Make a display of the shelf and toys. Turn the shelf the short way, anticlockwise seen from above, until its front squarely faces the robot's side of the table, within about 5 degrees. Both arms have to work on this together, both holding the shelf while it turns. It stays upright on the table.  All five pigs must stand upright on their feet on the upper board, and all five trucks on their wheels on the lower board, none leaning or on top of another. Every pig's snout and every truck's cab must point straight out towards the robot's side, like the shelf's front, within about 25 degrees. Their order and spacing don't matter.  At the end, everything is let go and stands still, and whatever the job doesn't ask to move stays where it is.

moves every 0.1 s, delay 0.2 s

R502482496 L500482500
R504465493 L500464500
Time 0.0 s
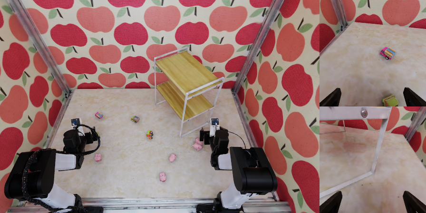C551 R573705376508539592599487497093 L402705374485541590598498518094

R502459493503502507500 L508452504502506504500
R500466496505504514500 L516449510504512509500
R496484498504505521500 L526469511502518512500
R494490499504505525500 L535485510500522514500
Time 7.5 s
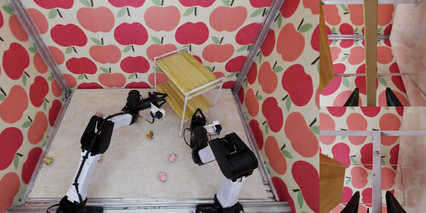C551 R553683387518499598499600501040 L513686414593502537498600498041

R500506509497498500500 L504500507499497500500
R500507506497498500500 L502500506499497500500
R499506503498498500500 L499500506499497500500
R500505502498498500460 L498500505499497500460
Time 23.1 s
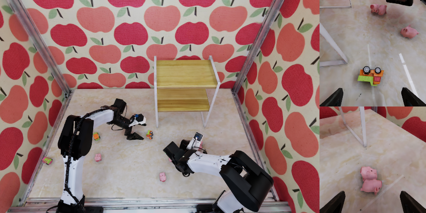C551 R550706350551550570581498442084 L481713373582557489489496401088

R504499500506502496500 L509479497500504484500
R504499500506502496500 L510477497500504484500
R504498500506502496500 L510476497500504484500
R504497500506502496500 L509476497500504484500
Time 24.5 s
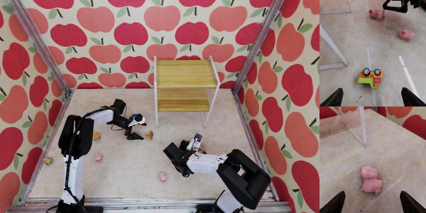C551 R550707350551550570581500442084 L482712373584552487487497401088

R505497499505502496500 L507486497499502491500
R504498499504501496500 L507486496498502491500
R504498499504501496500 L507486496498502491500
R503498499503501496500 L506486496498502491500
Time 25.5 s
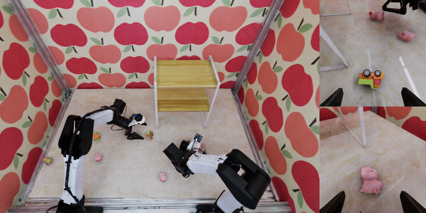C551 R551707350551548571581500441084 L482711373585551487487498401088

R504498499503501497500 L505489497499502493500
R503498499503501497500 L505489497499502493500
R504498499503501497500 L505489497499502493500
R503498499503501497500 L505489497499502493500
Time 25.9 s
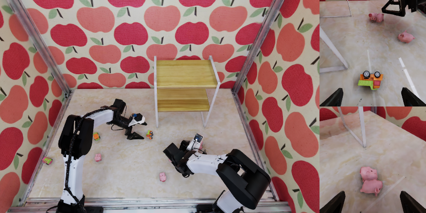C551 R551707350551548571581500441084 L482711373586550487486498401088

R503498499503501497500 L505490497499501494500
R503498499503501497500 L505490497498501494500
R503498499503501497500 L504490497498501494500
R503498499503501497500 L504490496498501494500
R503499499503501497500 L504490496498501494500
R503500499502501498500 L504490496498501494500
R502500500 L504490496498501494500
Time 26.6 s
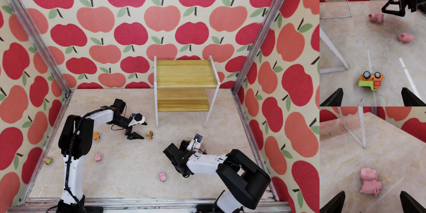C551 R551707350552547571581499441084 L482710373586550487486499401088

L504490496498501494500
L504491497498501495500
L503493497498501496500
L502496498
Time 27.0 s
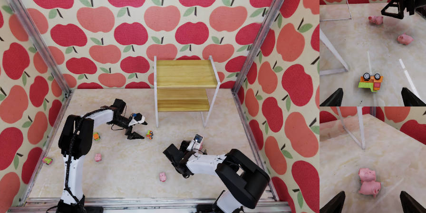C551 R551707350553545572581499441084 L483709373587547486485499401088

L501497498
L501498499
L500498499
L500498499
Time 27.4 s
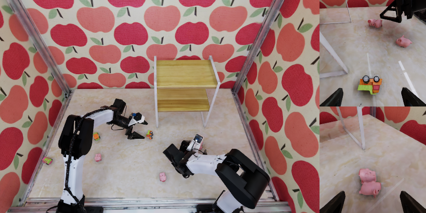C551 R551707350553545572581499441084 L483708373588545486485498401088

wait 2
R503512507500501500495 L505510501499500500495
R506524514500501500495 L510521503499499500495
R509531517500501500491 L515530502500499500491
R508530520501500501491 L517535500499499500491
R502523521502498503491 L518533496499500501491
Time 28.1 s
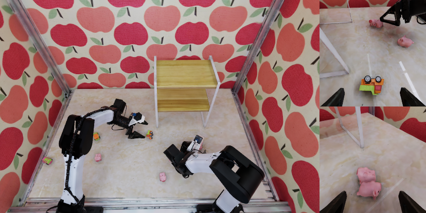C551 R553712351555545570579497439078 L484710374589545487486499401083

R499519520502497504493 L517529497500500501492
R495511516502496505500 L511520498501500501495
R493505512501496505500 L506514499
R492502509501496504491 L503511499500499501491
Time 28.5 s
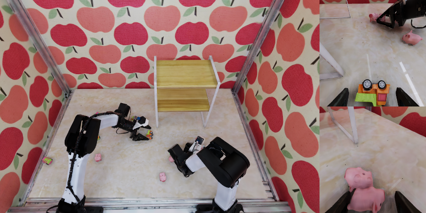C551 R557720355558543569578496438067 L489718373589544486486498401071

R493502506500497504495 L502510498500500502495
R495503504499497503491 L501511497499500502491
R496504503498498503491 L501511497499500502491
R496504502498498502491 L501511497499500502491
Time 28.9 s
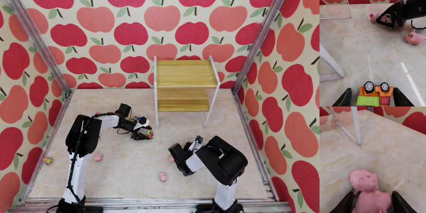C551 R557720357556542571579499438058 L489718374589543487486499401062

R496504503497498502491 L501510497499500502491
R496504503497498502491 L501510497499500502491
R496504503498498502491 L501510497499500502491
R496504503498498502491 L501510497499500502491
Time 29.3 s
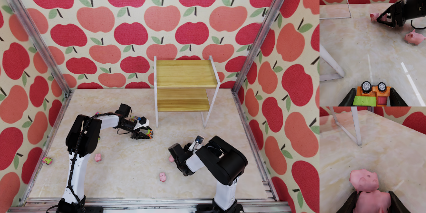C551 R557720356556542571579499439044 L489718374589543487486499401050

R496504503498498502491 L501510497499500502495
R495503503498498503491 L501510497499500502495
R496503503498498503495 L501510496499500502495
R496502503498498503495 L500510496499500502506
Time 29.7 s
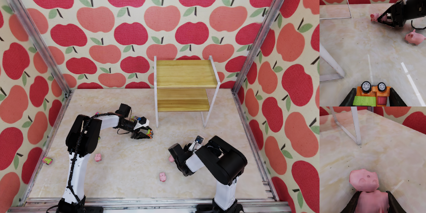C551 R557720356556542571579499439040 L490718374589543487486499401049

R496502503498498502495 L499510497499500503500
R496502503498498502506 L498510497498499503500
R496491503498500505500 L498499497499499507500
R496480503497502507500 L498488497500500510500
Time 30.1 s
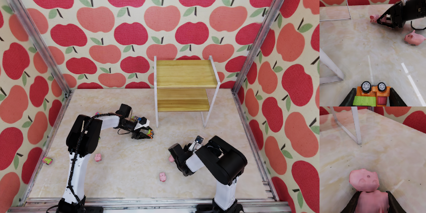C551 R557721356556543571579499439040 L490718374590542487485500401049

R497472503497506514500 L497483497502500518500
R497470503497510519500 L495477499505500525500
R504478497494513522500 L491473497508500530500
R510486491491514522500 L488469495510501531500
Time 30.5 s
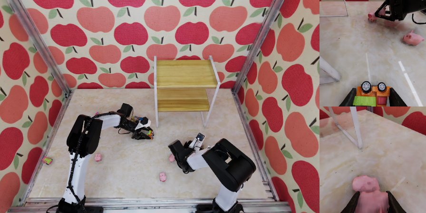C551 R556714358555546569577504436040 L491718372586548485485496401049

R516492487490514523500 L484468491511502531500
R518493486491514524500 L482470490511502530500
R517495487492514524500 L479474487511502530500
R515495489493513525500 L478476487511502530500
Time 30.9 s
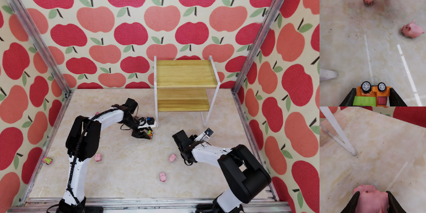C551 R560708357555560559564516425040 L490714370569571485484495401049

R514496491494513526500 L477477487511502530500
R513496493495513526500 L477475488512502530500
R512496497495512527500 L476475489512502530500
R510496501496512527500 L475475489512501530500
